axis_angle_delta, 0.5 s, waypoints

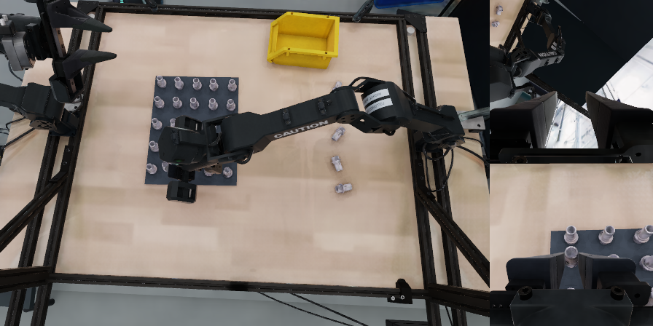R -107 175 66, 0 66 -75, 100 0 0, 15. L -2 215 362, 0 -100 -6, 58 -5 81, 34. Camera -296 -3 768, 28 0 -96, 4 -100 1

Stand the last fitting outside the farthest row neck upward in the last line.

right position: -0.1 0.1 -2.5; rotation: 0.25 0.41 -0.87 0.2; gripper: 0.1
left position: 0.0 -0.5 -0.6; rotation: 0.93 -0.34 0.12 1.5; gripper: 3.5
